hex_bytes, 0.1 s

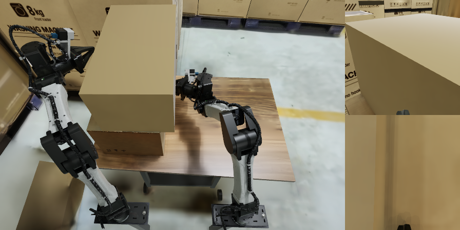R -36 689 633, -88 6 47, 8 100 2, 0. L -313 484 618, 68 4 73, 73 -2 -68, 0. Camera 891, -2 83 55, 100 2 0

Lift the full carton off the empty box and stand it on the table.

8077ED8027FE7FD7F1FFF800800800800800800FFF
